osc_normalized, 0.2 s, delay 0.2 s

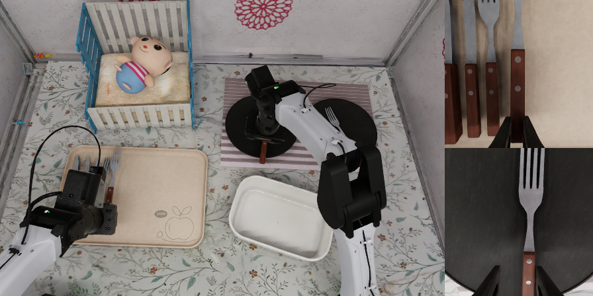R 456 -133 44, 18 0 -98, -18 -98 -4, 40. L 233 261 43, 34 -3 -94, -4 -100 1, 14. Camera 5 0 858, 45 -3 -89, -1 -100 3

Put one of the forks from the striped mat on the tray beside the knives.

[-0.001, -0.001, 0.002, 0.000, 0.000, 0.000, 0.10, -0.005, 0.000, -0.031, -0.001, -0.006, 0.000, 1.00]
